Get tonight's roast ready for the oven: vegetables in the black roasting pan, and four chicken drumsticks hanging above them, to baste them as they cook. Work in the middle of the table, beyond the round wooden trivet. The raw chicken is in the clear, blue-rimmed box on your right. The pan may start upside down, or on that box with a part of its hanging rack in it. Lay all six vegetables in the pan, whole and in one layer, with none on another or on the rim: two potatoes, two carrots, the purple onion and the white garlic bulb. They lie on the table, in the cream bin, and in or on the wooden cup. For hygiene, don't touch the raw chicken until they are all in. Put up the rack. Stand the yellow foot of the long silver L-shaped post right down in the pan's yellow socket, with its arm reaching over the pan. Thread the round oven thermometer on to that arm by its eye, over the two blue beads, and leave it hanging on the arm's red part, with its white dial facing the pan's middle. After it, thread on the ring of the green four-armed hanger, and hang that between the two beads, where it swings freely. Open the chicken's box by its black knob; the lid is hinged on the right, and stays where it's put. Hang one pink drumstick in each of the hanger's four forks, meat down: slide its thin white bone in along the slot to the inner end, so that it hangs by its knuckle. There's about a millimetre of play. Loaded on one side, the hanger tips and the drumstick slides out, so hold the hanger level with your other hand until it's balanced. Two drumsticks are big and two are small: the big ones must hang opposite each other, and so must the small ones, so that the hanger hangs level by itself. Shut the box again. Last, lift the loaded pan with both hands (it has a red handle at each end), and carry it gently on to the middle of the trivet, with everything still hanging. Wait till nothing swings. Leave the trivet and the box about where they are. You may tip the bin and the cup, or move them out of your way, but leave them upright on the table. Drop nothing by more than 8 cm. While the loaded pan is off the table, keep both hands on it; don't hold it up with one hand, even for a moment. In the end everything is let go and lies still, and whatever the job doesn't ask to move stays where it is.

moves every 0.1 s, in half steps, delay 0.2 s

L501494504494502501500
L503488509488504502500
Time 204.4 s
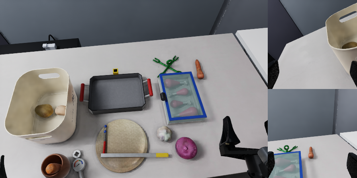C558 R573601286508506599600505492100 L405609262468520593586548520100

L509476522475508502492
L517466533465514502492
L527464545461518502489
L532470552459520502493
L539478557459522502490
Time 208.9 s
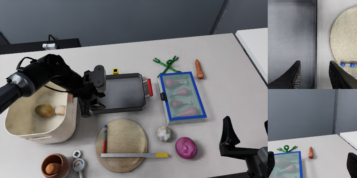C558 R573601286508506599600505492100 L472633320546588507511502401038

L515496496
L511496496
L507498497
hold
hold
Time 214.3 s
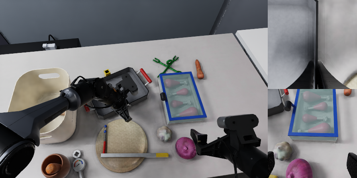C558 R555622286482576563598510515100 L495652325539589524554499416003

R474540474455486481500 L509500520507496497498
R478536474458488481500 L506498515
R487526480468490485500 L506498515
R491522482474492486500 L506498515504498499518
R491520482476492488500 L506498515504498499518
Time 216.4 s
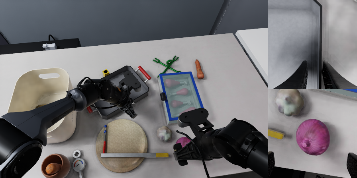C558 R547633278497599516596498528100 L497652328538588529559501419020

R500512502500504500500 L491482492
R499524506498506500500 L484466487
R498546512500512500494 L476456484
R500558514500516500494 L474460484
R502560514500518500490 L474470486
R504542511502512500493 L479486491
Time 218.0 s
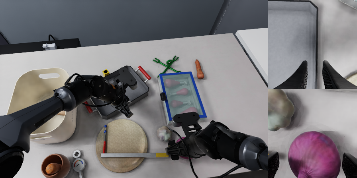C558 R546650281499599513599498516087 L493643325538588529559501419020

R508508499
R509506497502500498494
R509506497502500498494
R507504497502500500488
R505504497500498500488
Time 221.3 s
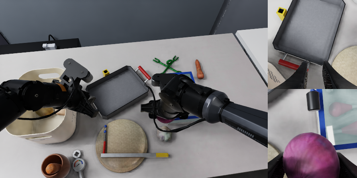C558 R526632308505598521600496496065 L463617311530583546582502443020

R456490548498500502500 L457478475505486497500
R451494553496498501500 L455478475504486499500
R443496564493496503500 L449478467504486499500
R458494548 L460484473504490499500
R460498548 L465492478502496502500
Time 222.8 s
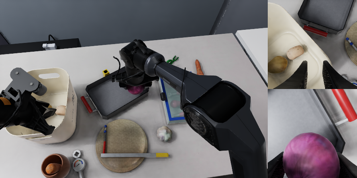C558 R503644338503599514600497502065 L439609299522587544580510441020

R491528503 L482510513487532516500
R491518503 L475514516485540520505
R494510501 L469520519484544522505
R494500499500502502514 L466530523486544524511
R494496499500502502509 L464538525488546526509
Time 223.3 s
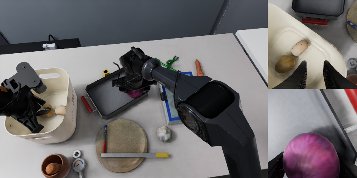C558 R503650339502599514600498502065 L435610302521593532563512423024

R494496499500502502505 L463546528488546524518
R494496499 L460552532490546525514
R494496499 L460556534490546525521
R496496499 L458560536490546525515
R496496499 L458560534490546523522
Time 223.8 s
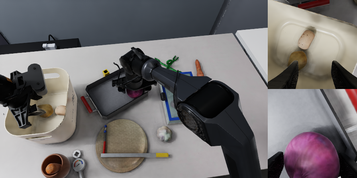C558 R503650339502599514600498502074 L427618308513597520535515408052

R496496501 L462556532491542521515
R498496502 L472542526493532517508
L476536522494528513514
L481530519494524511514
L483530519494524511508
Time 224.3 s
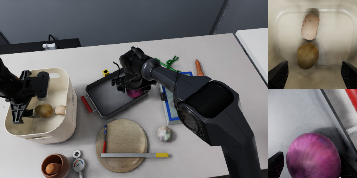C558 R502650340501599515600499501074 L420627313504599513510512401080

L483526516496520510500
L486524514497516508500
L490518513497512506500
L492518515497512506506
L492520515497512506506
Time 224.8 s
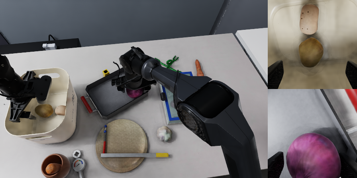C558 R502650340501599515600499501074 L418631315500599510498510401087

L492520515497514506500
L492518513497512504500
L496514510500508502500
L499510508
L499510508
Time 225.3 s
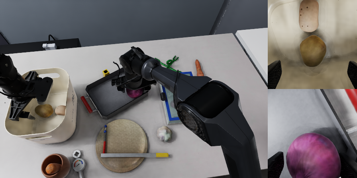C558 R502650340501599515600499501074 L416633317498600509492508401092

L499510506
L499510506
L499508504
L499506504
L499502504
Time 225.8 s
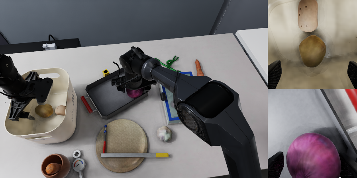C558 R502650340501599515600499501074 L416634317498600508490507401092

L499500504
hold
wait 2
R500490500 L500510502503496505496
R500480498 L499520504507492507500
R500458498 L499542504514482514488
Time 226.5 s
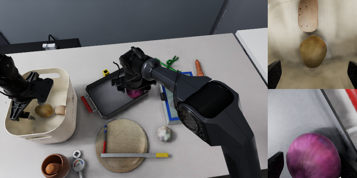C558 R502650340501599515600498501074 L416634318497600509490508401091

R500442498 L502554500517476519488
R500442500 L502546498516478517493
R500450500 L502538502512484512493
R500464500 L502532502509488508494
R500472500 L502532500507492507500
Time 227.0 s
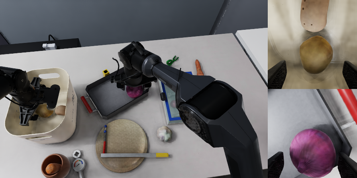C558 R502643339502599514600498500074 L415642318485597517500517402076

R500474502 L502532498505492505500
R500474502 L503528496503494505500
R500478502 L505518497
R500480502 L505516497
R499482504 L505518497
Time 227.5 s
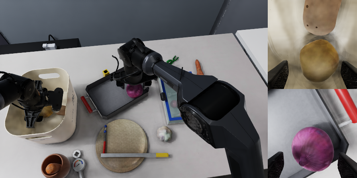C558 R502641339502599513600498500074 L414647319480596520504522402073

R499482504 L505522497
R500484502 L503522496
R500486502 L503516494
R500488502 L503510492
R502494502 L503506492498498500494
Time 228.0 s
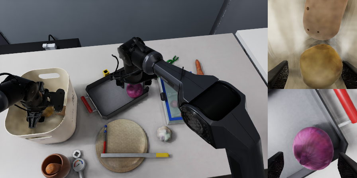C558 R502640339502599514600498501074 L414650320480596521504522403073

L504506490498498500494
L503506492498498500488
L504506490498498500488
L503504492498500500488
L503502496500500500488
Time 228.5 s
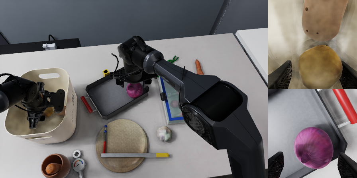C558 R502639339501599514600499501074 L414650319479596520505522402058

L502500498500500500488
L502500500500500500488
L502500500500500500494
L502500500500500500494
L502500500500500500494
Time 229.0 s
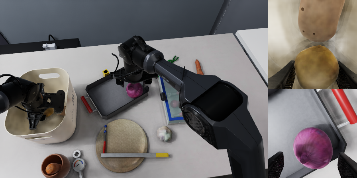C558 R502639339501599514600499501074 L414651319479596520505521402053

L502500500500500500504
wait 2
R513486494504498501500 L502486498
R528474488508498501500 L503472496
R559454473518496501500 L509440495500502498500
R581440464528494502500 L511406498
R584446459530490501500 L523394510507504497500
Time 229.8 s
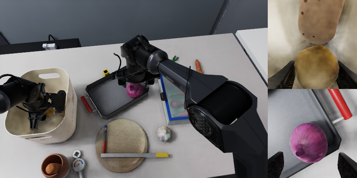C558 R506635336500599516600499501074 L415649318479596520504521402053

R573458459528490502500 L535398522511508496500
R559470461524488502500 L541412525511508496500
R536484463520486503500 L546418528511510496500
R518492464515482505500 L548420530511510496500
R506498464515480505500 L551418533511512494500
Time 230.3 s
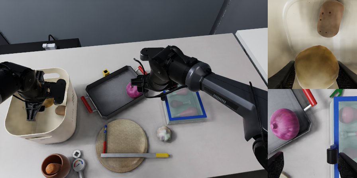C558 R520626327497595531600501506074 L421634322481595525500525403053

R500500474512484504500 L537434524509510495500
R480504474509482506500 L539436524509510495500
R462506474509476509500 L542434527509510495500
R449508467508472511500 L550426532511512494500
R457506475507480509500 L539444522509510495500
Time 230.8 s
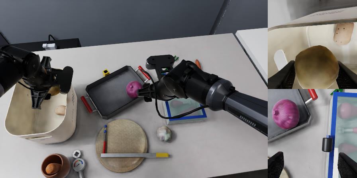C558 R522625320490592538598503518074 L431621329486593533493532406053

R448506471508478511500 L545458523506512499500
R439506466508474513500 L556464527508514501500
R431508463508470515500 L566462531510514502500
R428506458510468516495 L572474532509516506500
R428504454512468516495 L572486532509516508500
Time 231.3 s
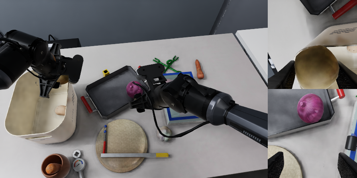C558 R512626313476589539593510534074 L443613334491591539485538409053

R428504454512470516500 L572494532508516511500
R429502448513468518500 L565516527504514511500
R428500444515468519500 L559530522498512510500
R439498450516472517500 L544532517497508508500
R447494453518476517500 L531546511491504505500
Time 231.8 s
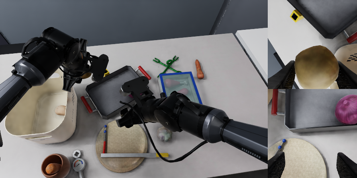C558 R498627303458583537582517555071 L460616340491590543471539413053

R451494452518476515500 L519556505488502502500
R451492450520476515500 L516566503486502502500
R465494464514482512500 L510544500490500500500
R468492460518482513495 L512544500490500500500
R469492454522482514495 L514550502490500498500
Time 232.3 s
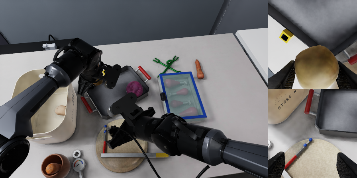C558 R489626293445574538570517570071 L465631340488593535467530410053

R469492452524480514500 L514556502488500498500
R468490446528478515500 L510566504490500498500
R467488442532476515500 L509568506494500499500
R474490457526482512500 L507544509
R467492454526480512500 L503534507498500498500
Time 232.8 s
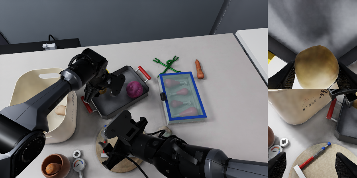C558 R484625283433563539558511581067 L467645340487595527466522408053

R460494447528476515500 L501526506
R445498438530470517500 L501514506
R439506436526468514500 L499504506
R446508447520472511500 L499496506
R451508452517474511500 L499496506502498498514
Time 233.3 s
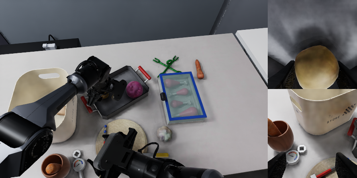C558 R475623273421549537543500590067 L467651340487596526466520408053

R454506456513478510500 L499496506502498498509
R458502461513480510500 L499496506
R461500465511482510500 L497496504
R464498470509484509500 L497496504
R471500477505488507500 L498496502
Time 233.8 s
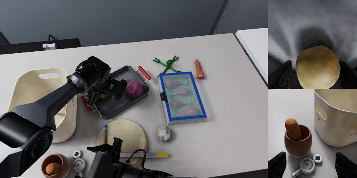C558 R468625265414542530530494595067 L468651340488596527466521408063

R475500480505490507500 L498498502
R477500480503490505500 L498498502
R477500478505490505500 L498498502
R477500478505490505500 L498498502
R477502478505490507500
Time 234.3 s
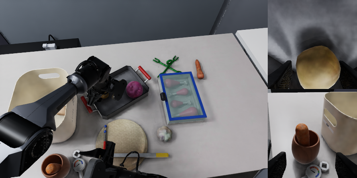C558 R464625262412539526524491597067 L468651340488596527466521408063

R482502483503492505500
R486502488503494505500
R489500490502494502500
R491500491
R491502491
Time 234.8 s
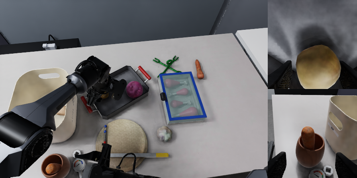C558 R462625261410537524522490597067 L467651340488596527466521408063

R491502491
R493502493
R495500495
hold
hold
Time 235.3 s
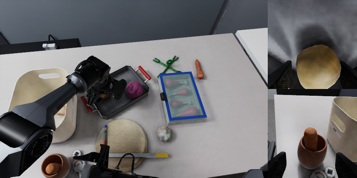C558 R462625260410537522520489597067 L467651340488596527466521408063

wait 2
R489504504500498498494 L500488500
R477506506503496494494 L500478500
R458512511504492490488 L500460498502500498500
R453518517504490486488 L501450496
R454522519505490485488 L499450494502500498500
